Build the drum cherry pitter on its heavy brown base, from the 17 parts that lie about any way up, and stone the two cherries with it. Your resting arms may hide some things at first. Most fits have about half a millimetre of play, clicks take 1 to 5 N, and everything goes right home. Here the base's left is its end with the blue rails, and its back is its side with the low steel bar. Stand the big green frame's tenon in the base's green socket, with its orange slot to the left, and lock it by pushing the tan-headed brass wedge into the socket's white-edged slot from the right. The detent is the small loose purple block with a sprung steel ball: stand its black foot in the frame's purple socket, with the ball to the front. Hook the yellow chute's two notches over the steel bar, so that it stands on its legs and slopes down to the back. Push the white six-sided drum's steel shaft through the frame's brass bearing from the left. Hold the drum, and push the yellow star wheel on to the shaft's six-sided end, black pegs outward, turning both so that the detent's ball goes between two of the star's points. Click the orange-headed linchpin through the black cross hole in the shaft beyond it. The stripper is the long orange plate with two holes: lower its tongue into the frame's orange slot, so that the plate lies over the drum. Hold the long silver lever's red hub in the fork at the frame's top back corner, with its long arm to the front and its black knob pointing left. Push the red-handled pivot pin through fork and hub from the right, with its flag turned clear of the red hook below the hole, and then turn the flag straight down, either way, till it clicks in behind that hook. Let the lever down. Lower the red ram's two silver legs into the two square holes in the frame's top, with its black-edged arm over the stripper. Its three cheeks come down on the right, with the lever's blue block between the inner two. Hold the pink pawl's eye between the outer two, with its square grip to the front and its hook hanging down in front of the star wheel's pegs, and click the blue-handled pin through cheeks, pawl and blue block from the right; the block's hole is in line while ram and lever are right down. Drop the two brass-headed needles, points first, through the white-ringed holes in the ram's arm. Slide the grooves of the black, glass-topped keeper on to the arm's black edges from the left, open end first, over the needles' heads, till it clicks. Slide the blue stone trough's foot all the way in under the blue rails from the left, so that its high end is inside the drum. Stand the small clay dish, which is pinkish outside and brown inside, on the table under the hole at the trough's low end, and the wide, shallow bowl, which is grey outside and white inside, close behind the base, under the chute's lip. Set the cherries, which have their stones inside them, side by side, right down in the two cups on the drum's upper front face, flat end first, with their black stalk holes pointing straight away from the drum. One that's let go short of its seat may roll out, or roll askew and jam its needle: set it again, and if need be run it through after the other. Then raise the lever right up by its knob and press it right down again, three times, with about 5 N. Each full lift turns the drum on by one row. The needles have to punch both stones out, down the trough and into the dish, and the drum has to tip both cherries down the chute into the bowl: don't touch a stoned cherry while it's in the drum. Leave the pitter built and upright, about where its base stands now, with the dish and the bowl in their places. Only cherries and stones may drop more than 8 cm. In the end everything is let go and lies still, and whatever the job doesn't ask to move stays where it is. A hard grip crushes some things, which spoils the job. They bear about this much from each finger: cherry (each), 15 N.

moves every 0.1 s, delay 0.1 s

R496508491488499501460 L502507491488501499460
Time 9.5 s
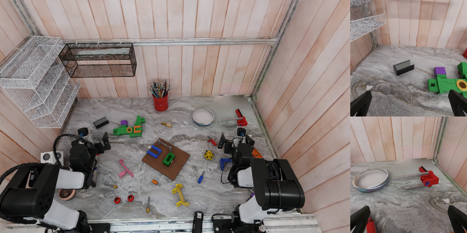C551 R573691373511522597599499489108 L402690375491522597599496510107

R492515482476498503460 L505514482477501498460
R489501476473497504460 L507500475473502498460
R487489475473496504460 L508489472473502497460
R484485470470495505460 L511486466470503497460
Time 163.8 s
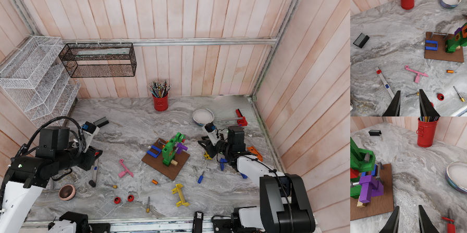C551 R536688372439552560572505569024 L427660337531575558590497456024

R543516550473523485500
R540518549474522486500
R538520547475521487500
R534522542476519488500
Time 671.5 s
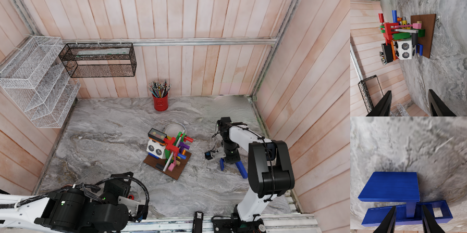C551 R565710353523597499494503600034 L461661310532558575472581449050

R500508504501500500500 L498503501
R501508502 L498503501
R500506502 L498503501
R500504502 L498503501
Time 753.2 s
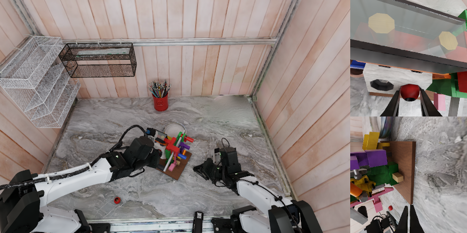C551 R525705337429559538553581475001 L480687349543570556589474463027

hold
L501501500499500500507
L501501500499500500507
L501500500499500500505
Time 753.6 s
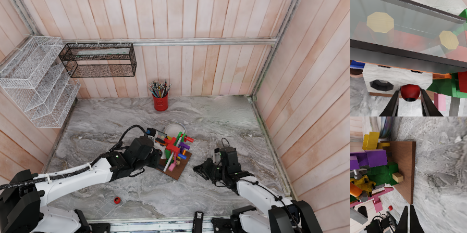C551 R525705337429559538553581475001 L480688349543571556590475463033

L501498500
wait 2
L493494491498500501500
L485490482497499503500
L477484471494499505500
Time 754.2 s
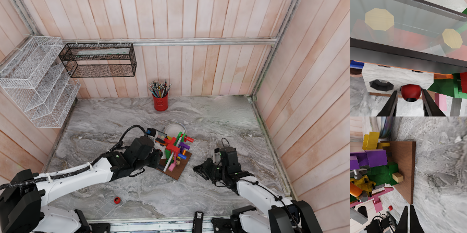C551 R525705337429559538553581475001 L479688348542572555590475464033

L471478463492499507500
L463488452484500514515
L456501443476500521515
L447515439467500527509
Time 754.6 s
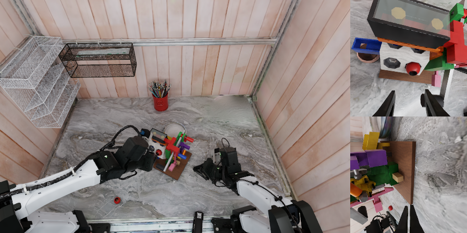C551 R525705337429559538553581475001 L472680339537579548591478465047

L440523435461500529500
L438527439459500528500
L438531444459499526500
L441531450461498522500
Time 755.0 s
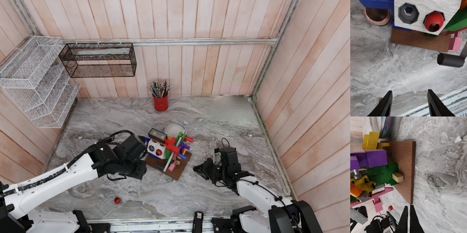C551 R525705337429559538553581475001 L459686325517597518595489471048

L447527454464499518500
L453523459469499514500
L457523461471499513500
L461523464474498511500
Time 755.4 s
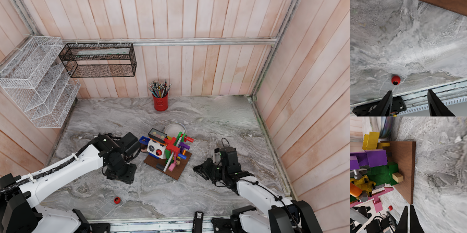C551 R525705337429559538553581475001 L446693319504599491597494478048

L465522469478498510500
L474521474484498507500
L482521478489499505500
L488518479492500504500
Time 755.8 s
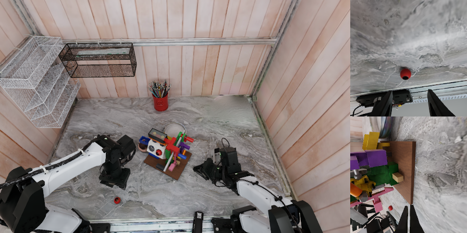C551 R525705337429559538553581475001 L439701315499597477598496482048

L490515480493500504500
L491509483494500504500
L492504484494500503500
L492502485495500503500
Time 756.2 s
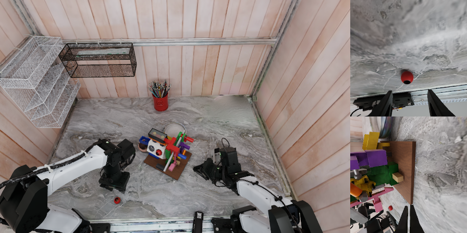C551 R525705337429559538553581475001 L439704314499597476598496482048

L492501484494500504500
L491501484494500504500
L491500484494500504500
L491500484494500504500
L491500484494500504500
L491500484494500504500
L491500484494500504500
L491500484494500504500
L491500484494500504500
L492500485494500504500
